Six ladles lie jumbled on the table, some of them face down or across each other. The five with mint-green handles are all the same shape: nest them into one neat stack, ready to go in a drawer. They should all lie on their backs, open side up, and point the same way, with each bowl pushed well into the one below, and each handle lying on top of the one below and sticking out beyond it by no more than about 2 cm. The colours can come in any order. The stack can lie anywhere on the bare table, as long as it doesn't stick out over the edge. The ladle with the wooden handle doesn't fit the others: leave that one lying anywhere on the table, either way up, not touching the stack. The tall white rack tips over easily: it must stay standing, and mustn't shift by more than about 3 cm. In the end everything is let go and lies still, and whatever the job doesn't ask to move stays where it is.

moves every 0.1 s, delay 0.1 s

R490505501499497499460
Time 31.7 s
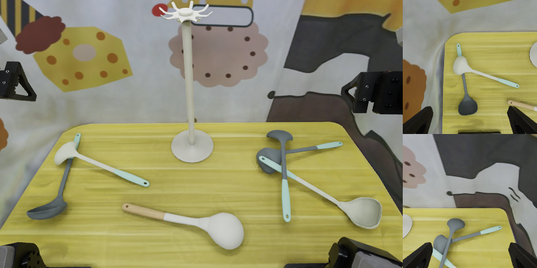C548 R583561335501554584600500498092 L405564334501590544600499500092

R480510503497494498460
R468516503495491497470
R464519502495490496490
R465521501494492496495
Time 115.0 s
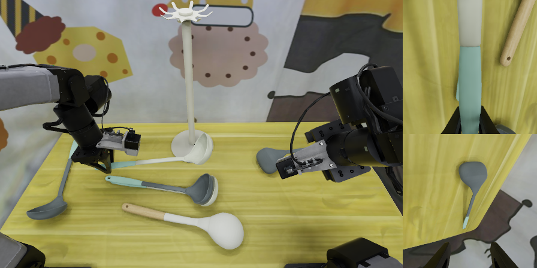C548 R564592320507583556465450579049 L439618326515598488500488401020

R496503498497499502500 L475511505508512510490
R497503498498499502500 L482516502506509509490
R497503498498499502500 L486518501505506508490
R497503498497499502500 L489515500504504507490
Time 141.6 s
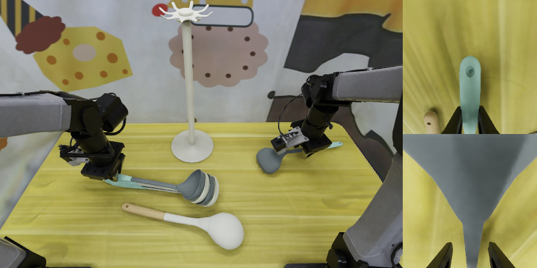C548 R579632350507600504473498596044 L440628325500600501517499599019

hold
hold
hold
R500500500501500500460 L500501500499500500525
R500500500501500500460 L500501499499500500525
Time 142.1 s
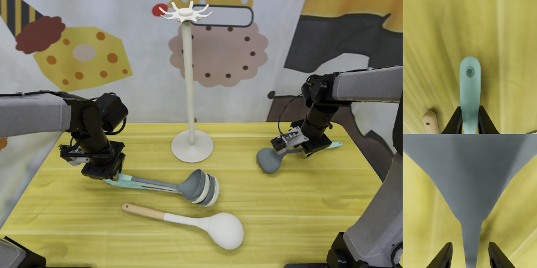C548 R579632350507600505473497596034 L440628325500600502517498599021

R500500500501500500477 L500501500499500500521
R500499500500500500487
R500499500500500500487
R500499500500500500487
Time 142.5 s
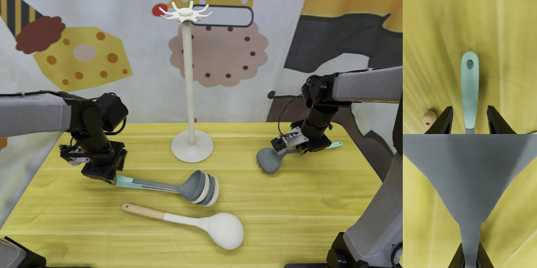C548 R579632350507600505473497596013 L440628325500600502517498599043

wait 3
R500498500
R500490500
R500482501
R498467500
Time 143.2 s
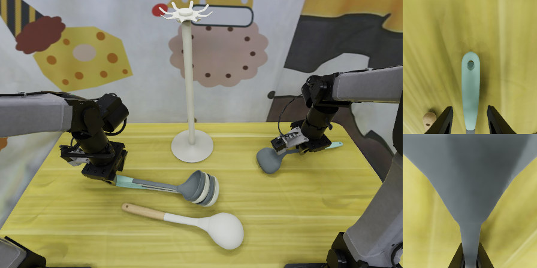C548 R579632350507600505473497596013 L440628325500600501517499599043

R497454501501500501490
R485450497503499505490
R473450491504497509490
R471458488504497509490
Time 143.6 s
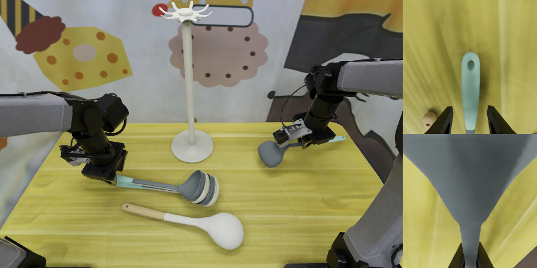C548 R579624351505600505473496596013 L440628325500600501517499599043

R463464487504497512490
R457468488505496514490
R451469486506496517490
R461475487504498514490
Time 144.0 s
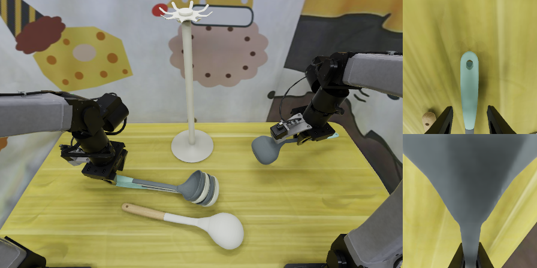C548 R570616348495599509468490594013 L440628326500600501517499599043

R460477484503498515490 L500495499500500500527
R458478483503498516490 L500490499500500500527
R452476480504497518490 L500486499500500500514
R461477485504499514490 L499488497
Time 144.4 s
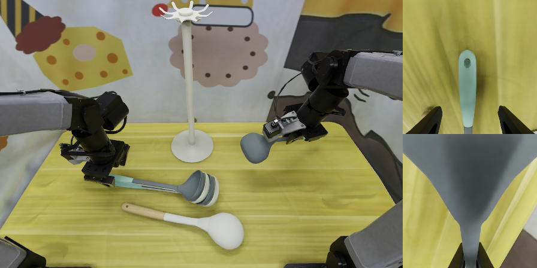C548 R559612344482598511466483593013 L441627326500600502517498599069

R461476486505499515490 L498482496
R459477486505499517490 L498475495
R453476483505497519490 L498468497
R449472485507497521490 L498466496501501498500
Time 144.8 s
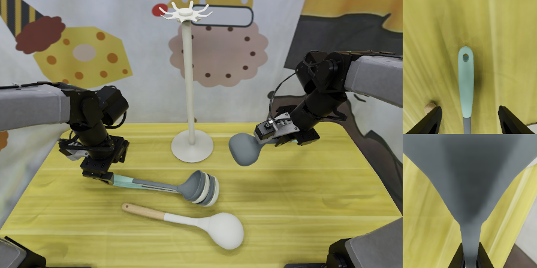C548 R549608339470594512466477591013 L441623327500600501517499599070

R448471487508497522490 L498466493501501496500
R450473488508497522490 L498469492501502496500
R450472488507497523490 L499472494504503492500
R449471488508497524490 L499476496506504488500
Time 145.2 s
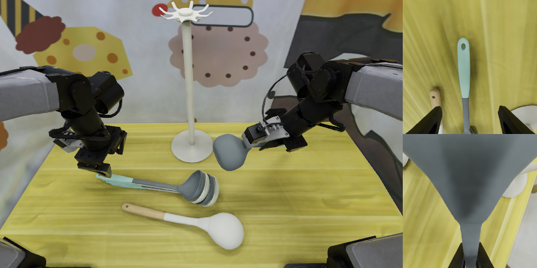C548 R537604333454588513466469589013 L442614327503600503518497598070

R452472489507497523490 L500479497507504487500
R451470488507496524490 L502481497508506485500
R450469488507495525490 L505485497509507483500
R455471489507496523490 L505489498509507484500
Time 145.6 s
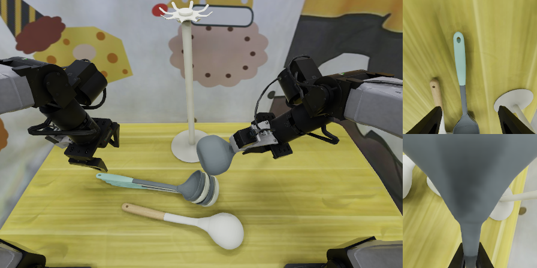C548 R525601328439578513468461586013 L442608327515599508518489598070

R455469487507495525490 L508487502512507483500
R453466486508495527490 L510484504514507481500
R458467488507495524490 L509486505513507483500
R457463487508494526490 L509483506515507481500
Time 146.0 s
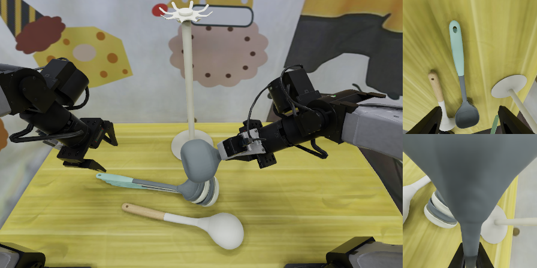C548 R514600322426567511471454584013 L442605326530595514519480596070

R455460487508493528490 L511482507516508480500
R462463489508494525490 L509485505514507483500
R460459488508492527490 L510481506516507481500
R458453488509492529490 L511479507517508479500
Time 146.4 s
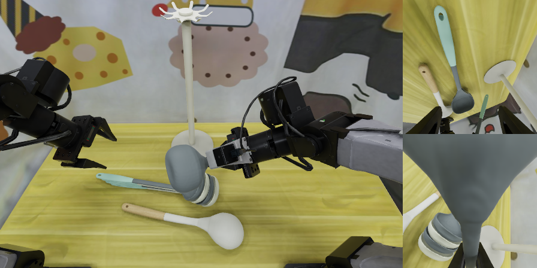C548 R504598317416553508475448582013 L443602327545587520518469593070

R465457489509492525490 L509482506516507483500
R463453489510491526490 L511479506517508481500
R461449491511491528490 L513477505519508479500
R456450488511489530490 L514476504521509476500
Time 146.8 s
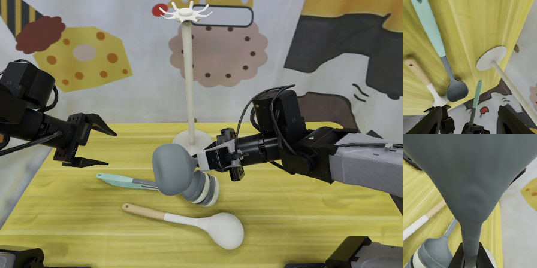C548 R494592314407537505481440578013 L445599327559577526515459590070

R456450489510489531490 L516474503523510475500
R460447491511490532490 L520473502524511474500
R462444490513490533490 L521473501524512474500
R471447488512491530490 L522473499524512474500
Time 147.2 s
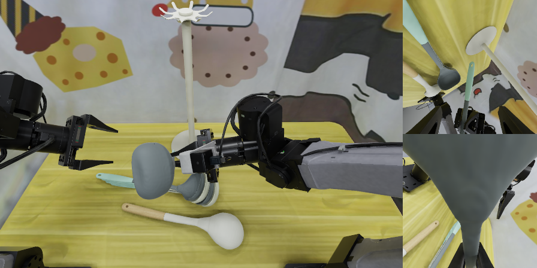C548 R482587312401517497487434574013 L448596327575559530509446583070

R478450487511492527490 L522473498523512474500
R488455489510495521490 L524476498521511479500
R494460491508496516490 L527478500519510483500
R497467493506497512490 L521479501516508488500
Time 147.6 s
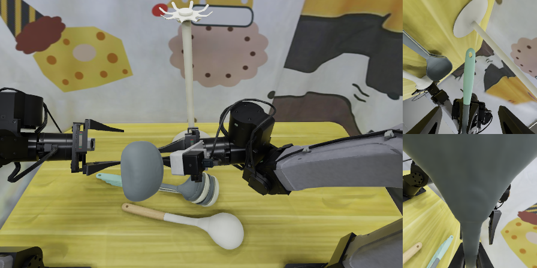C548 R475582310400500492494428569013 L454595326587539530502435576070

R498473494505498510490 L521482502513506491500
R498476494504498508490 L518486505511503494500
R498478495504498507490 L518491503509503496500
R497479495503498507490 L515495505507501497500
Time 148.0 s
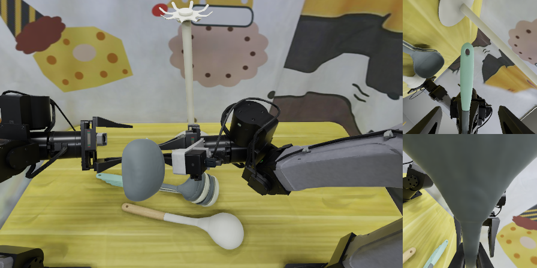C548 R475579310400497491497426567013 L460592327591530528502430571070

R497480495503499507490 L511497506506500498500
R497479495503499507490 L510498506506499498500
R497480495503499507490 L509498505506499498500
R497480495503499506490 L509498504506499499500
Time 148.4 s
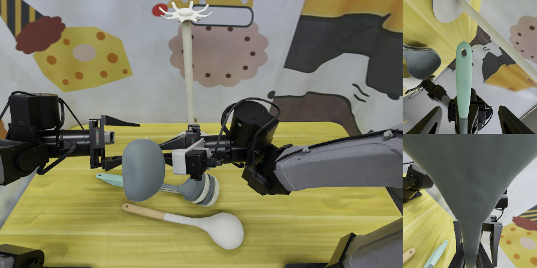C548 R475579310400496491497426567013 L464593328592529527501429571070

R497481495503499506490 L509498504506499499500
R497481495503499506490 L507498503506499499500
R497481496503499506490 L504497503506499498500
R497481495503499506490 L502497502506499498500
